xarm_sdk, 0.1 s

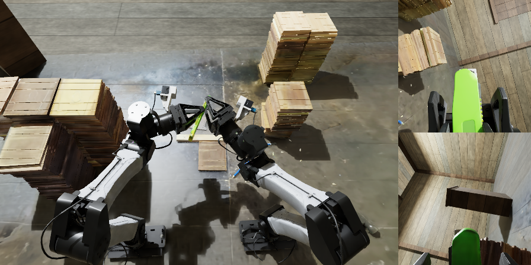R 329 -34 323, 80 57 21, 22 5 -97, 63. L 308 -8 317, 33 -94 1, -27 -8 96, 30. Camera -117 9 875, 53 -2 -85, -5 -100 -1
right.set_servo_cartesian([328.7, -34.0, 322.8, -77.9, -4.7, -55.5])
right.set_gripper_position(567)
left.set_servo_cartesian([308.1, -8.3, 316.9, 89.3, -16.1, 19.5])
left.set_gripper_position(271)

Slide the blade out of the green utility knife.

right.set_servo_cartesian([328.8, -34.0, 321.8, -77.9, -4.7, -55.5])
right.set_gripper_position(188)
left.set_servo_cartesian([308.1, -8.3, 317.4, 89.3, -16.1, 19.5])
left.set_gripper_position(0)
